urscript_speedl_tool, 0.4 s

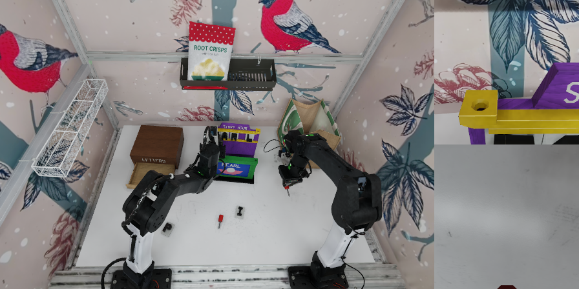R 302 806 452, -7 99 -9, 98 8 18, 16. L 7 720 625, 11 13 99, 99 -2 -10, 32. Camera 919, 2 78 63, 100 -2 0

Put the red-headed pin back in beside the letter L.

speedl(in_tool([0.010, -0.024, -0.103, 0.16, 0.60, -0.32]), a=5) # right
rq_move(255) # right
speedl(in_tool([0.006, 0.043, 0.002, 0.00, -0.01, 0.01]), a=5) # left
rq_move(170) # left
